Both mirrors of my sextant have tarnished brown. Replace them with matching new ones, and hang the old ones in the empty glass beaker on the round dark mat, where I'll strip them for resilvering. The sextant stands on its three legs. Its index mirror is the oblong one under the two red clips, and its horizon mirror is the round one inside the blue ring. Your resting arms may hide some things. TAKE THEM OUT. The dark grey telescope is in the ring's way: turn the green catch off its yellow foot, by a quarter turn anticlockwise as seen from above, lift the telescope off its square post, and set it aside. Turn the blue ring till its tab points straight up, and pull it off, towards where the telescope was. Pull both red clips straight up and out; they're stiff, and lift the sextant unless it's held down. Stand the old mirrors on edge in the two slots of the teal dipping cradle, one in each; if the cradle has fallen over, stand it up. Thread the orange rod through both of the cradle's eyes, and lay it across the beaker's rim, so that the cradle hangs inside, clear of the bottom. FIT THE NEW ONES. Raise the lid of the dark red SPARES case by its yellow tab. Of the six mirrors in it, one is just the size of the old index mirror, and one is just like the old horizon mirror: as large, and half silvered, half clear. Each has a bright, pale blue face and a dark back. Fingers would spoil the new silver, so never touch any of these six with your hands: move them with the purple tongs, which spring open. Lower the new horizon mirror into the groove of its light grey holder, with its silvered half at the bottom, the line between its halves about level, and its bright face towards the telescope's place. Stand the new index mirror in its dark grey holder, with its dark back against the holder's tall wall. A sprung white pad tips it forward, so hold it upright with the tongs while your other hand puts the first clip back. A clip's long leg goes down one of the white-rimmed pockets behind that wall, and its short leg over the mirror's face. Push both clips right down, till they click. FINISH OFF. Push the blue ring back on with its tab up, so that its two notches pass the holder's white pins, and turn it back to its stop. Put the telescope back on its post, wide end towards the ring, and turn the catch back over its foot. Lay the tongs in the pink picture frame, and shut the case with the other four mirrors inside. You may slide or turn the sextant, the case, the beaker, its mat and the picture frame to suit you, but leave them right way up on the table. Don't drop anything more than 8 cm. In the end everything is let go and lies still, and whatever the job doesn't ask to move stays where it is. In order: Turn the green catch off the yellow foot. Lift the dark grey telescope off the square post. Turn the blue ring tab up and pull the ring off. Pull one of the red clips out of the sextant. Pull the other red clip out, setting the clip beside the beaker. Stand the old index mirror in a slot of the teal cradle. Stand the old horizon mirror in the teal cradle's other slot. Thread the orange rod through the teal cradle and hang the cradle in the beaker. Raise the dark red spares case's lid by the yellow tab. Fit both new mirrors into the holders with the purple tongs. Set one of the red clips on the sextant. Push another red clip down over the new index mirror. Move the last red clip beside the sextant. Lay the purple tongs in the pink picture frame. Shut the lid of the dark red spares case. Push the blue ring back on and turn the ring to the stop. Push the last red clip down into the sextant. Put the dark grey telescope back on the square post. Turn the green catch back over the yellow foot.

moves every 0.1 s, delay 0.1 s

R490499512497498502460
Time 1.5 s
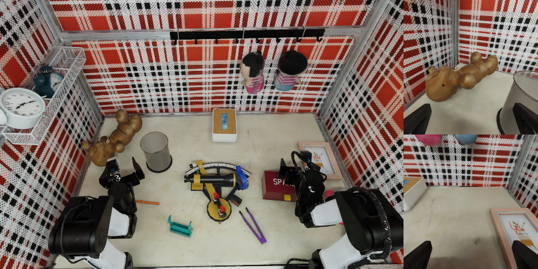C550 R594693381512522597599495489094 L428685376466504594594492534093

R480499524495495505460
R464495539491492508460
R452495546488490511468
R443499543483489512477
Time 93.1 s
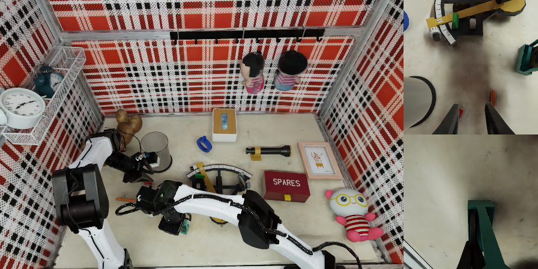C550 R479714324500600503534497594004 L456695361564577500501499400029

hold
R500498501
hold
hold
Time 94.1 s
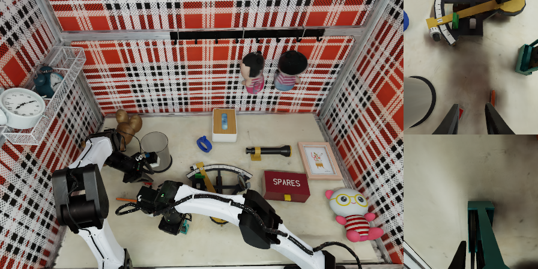C550 R478714325499600504534497594015 L456695361564577500501499400029

hold
R501498500
R502486500
R502473500
R502460500
R502453500501500503500
R506449506502502507511
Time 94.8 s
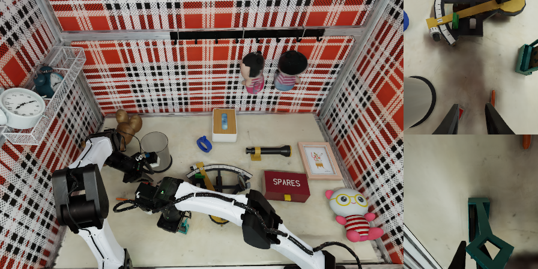C550 R477706325497600504534497594015 L456695361564577500501499400029

R510446512504505510511
R511438521505507515506
R513434529506510518500
R516437534507512519500
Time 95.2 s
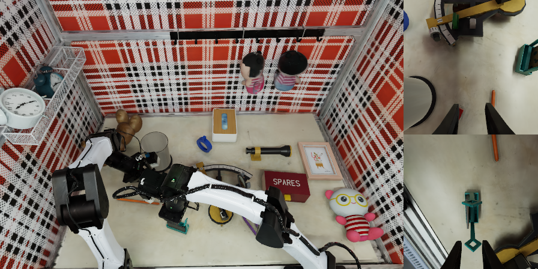C550 R480688328486599509538497593026 L456695361564577500501499400029

R516441534507513518500
R520447534507513517500
R523450535506514516500
R532458537505516514500
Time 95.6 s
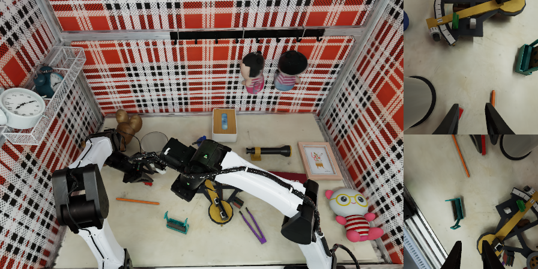C550 R488668339470594519551499586026 L456695361564577500501499400029

R537462540505518513500
R544476540502520509500
R547487539500522506500
R548508536496522501500
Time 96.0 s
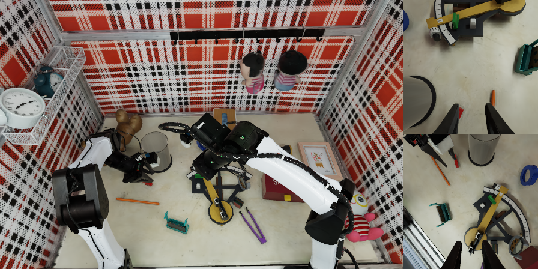C550 R504655351465589529567502574026 L456695361564577500501499400029

R547524533492521497500
R544538526489519493500
R541546521487518491500
R539553512484516489500
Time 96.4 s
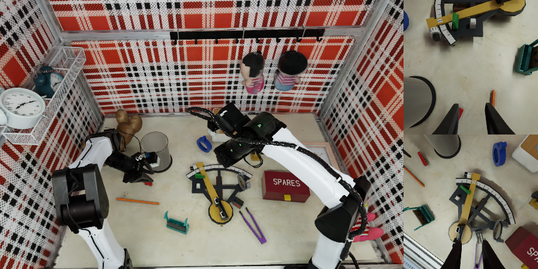C550 R521662361476593529582503557026 L456695361564577500501499400029

R537557508482514488500
R534561504482513488500
R531566500481511487500
R523560496483508490500
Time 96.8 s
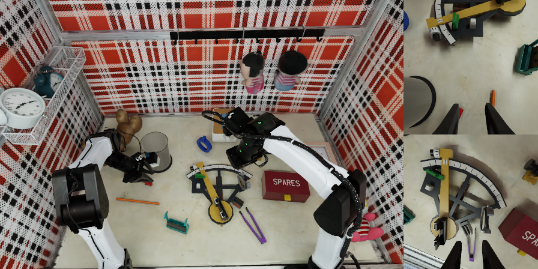C550 R535676363491598517590501543026 L456695361564577500501499400029

R516551497487506492500
R507534499492503496500
R500521501496502498500
R497514503
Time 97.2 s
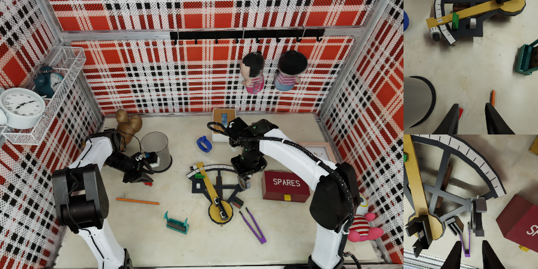C550 R541688361500600506593498538026 L456695361564577500501499400029

R497513503
R498513502497501499500
R498513501497501499500
R499512500497500499500
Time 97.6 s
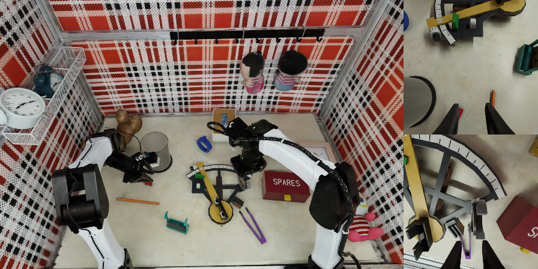C550 R540689362499600506593498537026 L456695361564577500501499400029

R499508500
R499503500
R499500500
hold
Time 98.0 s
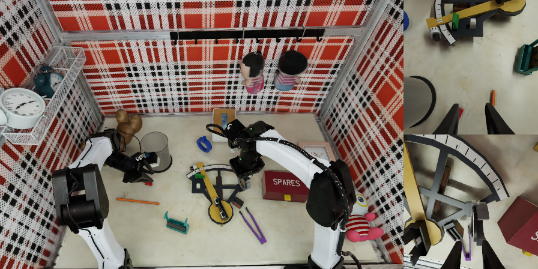C550 R540692362501600504593498537026 L456695361564577500501499400029

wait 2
R501502502500500500500
R502506503500501499500
R503509504
R503512504
R503516502
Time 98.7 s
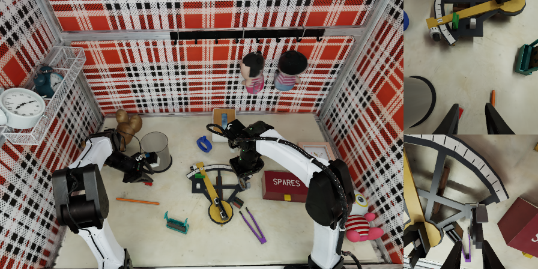C550 R540693363501600504593498536026 L456695361564577500501499400029

R502520501
R500516500
R499509501
R499503502
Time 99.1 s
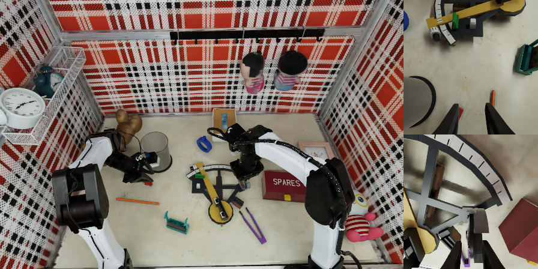C550 R541698363501600503593498536026 L456695361564577500501499400029

R499502501
hold
hold
R501502499
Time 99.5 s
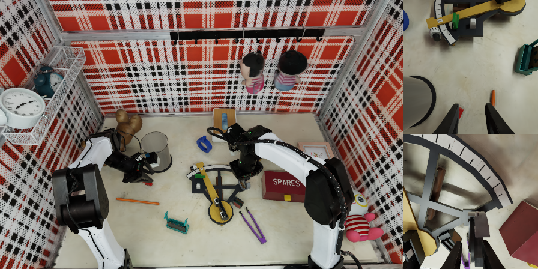C550 R541698363501600504593498536026 L456695361564577500501499400029

hold
hold
hold
hold
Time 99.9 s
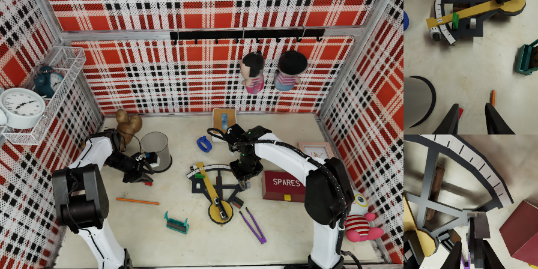C550 R541698363501600504593498536026 L456695361564577500501499400029

R500499500500500499474
R500499500500500499474
R501499500500500499490
hold
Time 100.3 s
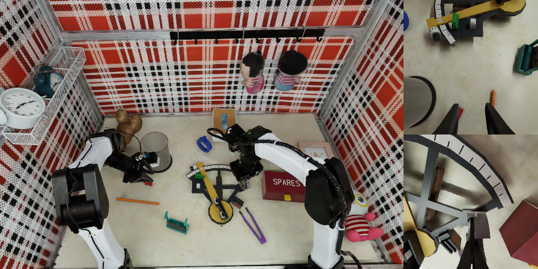C550 R541698363501600504593498536004 L456695361564577500501499400029

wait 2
R500493502
R500486502
R500475501
R500467500
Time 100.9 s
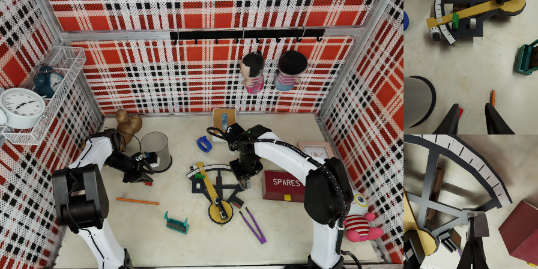C550 R541697364501600504593497536004 L456695361564577500501499400029

R500462499501500500497
R501460497501500500497
R492455495504496502497
R482449493507492504497
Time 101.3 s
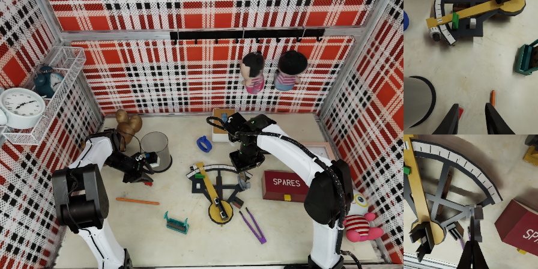C550 R540685366499600507594498535004 L456695361564577500501499400029

R466451488509486507497
R455454484510482508497
R449465479509479508497
R446471477509478507497
